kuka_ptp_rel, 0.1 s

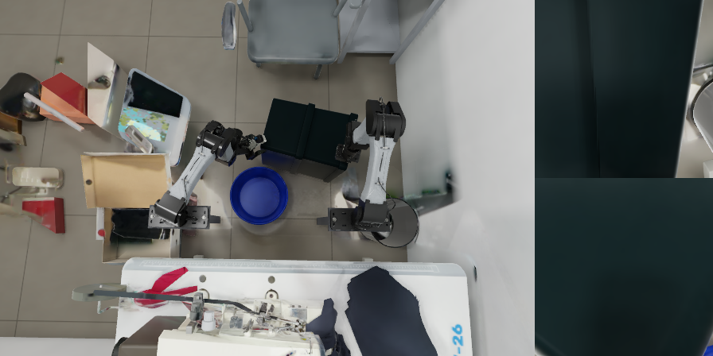R joints 156 195 94 58 38 29, -357 -39 379, -28 79 -54, 94 34 2, 61. L joints 175 161 63 7 4 9, -288 348 436, 3 8 -100, 24 97 8, 0. Camera 18 -6 1705, -16 0 -99, -2 100 0

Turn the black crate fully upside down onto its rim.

R: PTP_REL {A1 0.02, A2 0.01, A3 -0.04, A4 0.06, A5 0.03, A6 0.00}
R: GRIP(60.2)
